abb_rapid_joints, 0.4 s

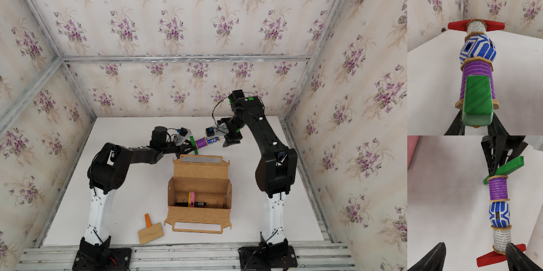R joints 12 120 121 -78 -20 -96, 425 -151 195, 14 37 -92, 92 30 26, 70. L joints -22 131 78 26 46 15, 472 -17 79, 32 -89 -32, -93 -36 7, 26. Camera -141 -57 885, 65 -1 -76, -1 -100 1
T_ROB_R: MoveAbsJ [12.2,120.1,121.1,-78.0,-19.8,-95.8], vmax, fine, tool0;
T_ROB_R: g_MoveTo 69.7;
T_ROB_L: MoveAbsJ [-22.3,130.8,77.7,25.8,45.6,15.2], vmax, fine, tool0;
T_ROB_L: g_MoveTo 25.8;

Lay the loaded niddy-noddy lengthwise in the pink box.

T_ROB_R: MoveAbsJ [12.3,122.0,122.8,-79.4,-16.9,-97.6], vmax, fine, tool0;
T_ROB_R: g_MoveTo 70.7;
T_ROB_L: MoveAbsJ [-24.5,123.4,76.0,10.1,56.7,-2.1], vmax, fine, tool0;
T_ROB_L: g_MoveTo 0.0;
